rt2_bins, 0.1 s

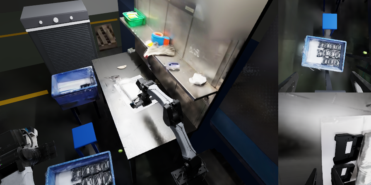R 521 -241 82, 20 3 -98, 97 12 20, 26. L 276 354 316, 49 1 -87, 1 -100 0, 95. Camera -121 67 975, 63 -27 -73, -40 -92 0

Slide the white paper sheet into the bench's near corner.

0 128 128 128 128 129 127 185 128 128 128 128 128 128 0
